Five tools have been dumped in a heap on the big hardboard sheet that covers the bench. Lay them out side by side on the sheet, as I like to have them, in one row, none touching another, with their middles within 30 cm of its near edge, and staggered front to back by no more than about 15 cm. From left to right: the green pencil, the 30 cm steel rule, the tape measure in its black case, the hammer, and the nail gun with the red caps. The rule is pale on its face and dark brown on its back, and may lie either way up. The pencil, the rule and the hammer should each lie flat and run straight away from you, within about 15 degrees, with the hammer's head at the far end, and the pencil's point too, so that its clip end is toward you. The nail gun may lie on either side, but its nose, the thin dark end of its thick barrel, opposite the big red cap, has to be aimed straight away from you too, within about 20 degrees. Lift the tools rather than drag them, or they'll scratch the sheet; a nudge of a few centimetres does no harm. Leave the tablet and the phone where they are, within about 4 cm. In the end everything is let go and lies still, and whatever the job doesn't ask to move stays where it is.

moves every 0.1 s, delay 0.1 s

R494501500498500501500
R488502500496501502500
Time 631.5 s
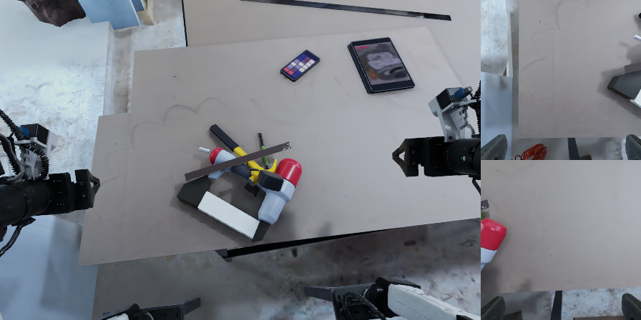C566 R589624306495588548600503507094 L417623292496587549600501508094

R475505501492502504500
R463508500488502506500
R468505498489503505500
R469508495488505505494
R468509494486506505494
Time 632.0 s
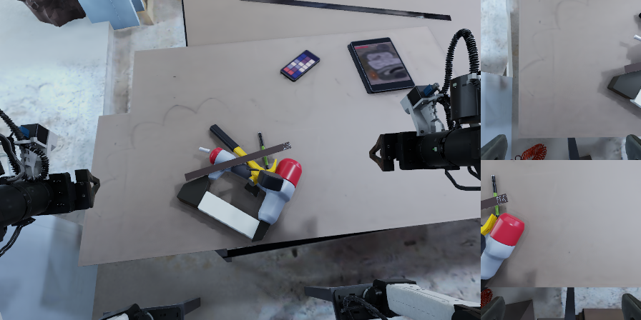C566 R575627308488592537599511507090 L417623292496587549600501508094

R467510494486506505500
R465512495485506505500
R464514493485506505500
R466512493486505505500
R464513493486505506500
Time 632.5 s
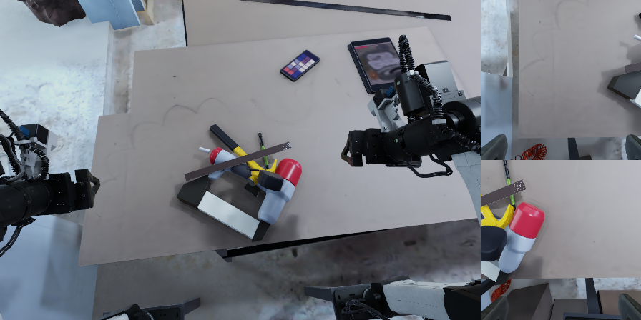C566 R561633309484596523599516501089 L417623292496587549600501508094

R462514494485506506500
R463513493486505507500
R460514493484504507500
R460514493484505507500
R461513493485504507500
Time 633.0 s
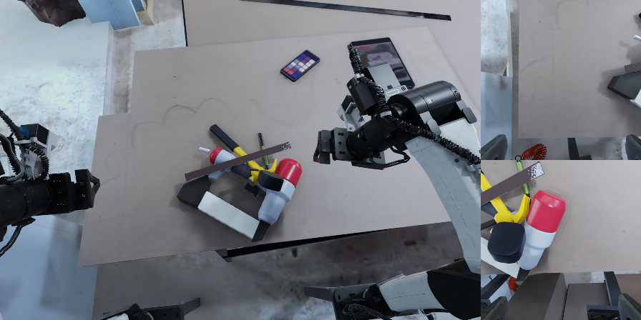C566 R547640310479597509598521494089 L417623292496587549600501508094

R460516491483504507500
R460515492483504506500
R461514493484503506500
R466514491484503505500
R472511490486503504500
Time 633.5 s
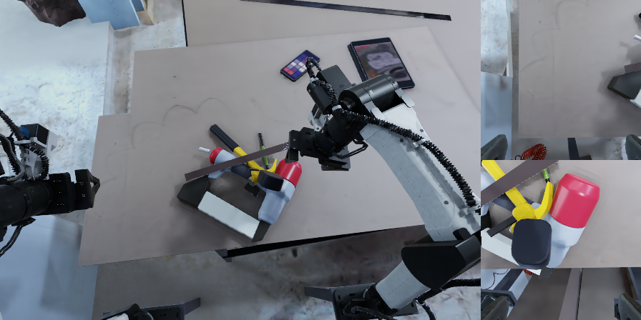C566 R534648311475597496596525488089 L417623292496587549600501508094

R477508490488502504500
R480506490489501503500
R483505491490501503500
R485504492491501502500
R489502490492500502500
